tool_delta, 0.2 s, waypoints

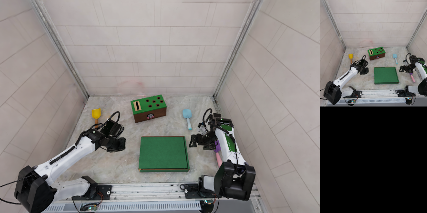R 224 749 326, -34 94 -1, -94 -34 0, 93. L -208 773 329, 33 93 18, -94 33 -1, 0. Camera 893, 1 77 64, 100 -1 0

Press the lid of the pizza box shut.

R499501498500500500500 L502500501500501501500
